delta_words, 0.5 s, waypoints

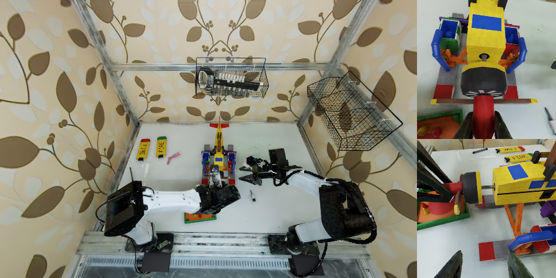R 142 741 396, -89 43 17, 19 1 98, 46. L 30 741 352, 14 62 77, 99 -16 -5, 20. Camera 871, -2 77 64, 100 2 0

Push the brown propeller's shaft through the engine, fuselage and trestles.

R right 0 open 1 L right 2 down 1 away 11 tipaway 0 close 20
